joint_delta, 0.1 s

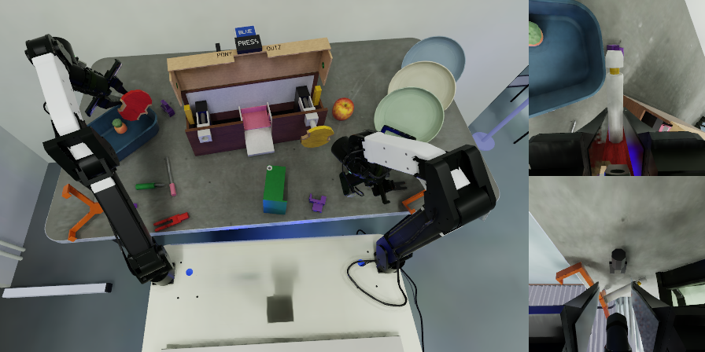R joints 22 88 48 -64 41 -65, 217 -344 58, 4 -69 -72, 100 5 1, 33. L joints 23 132 145 -91 31 -20, 464 402 186, 34 -41 -85, 54 -65 53, 16. Camera -150 31 819, 47 -1 -88, -5 -100 -1

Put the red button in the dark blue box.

R500500500500500500501 L538549497537575497484
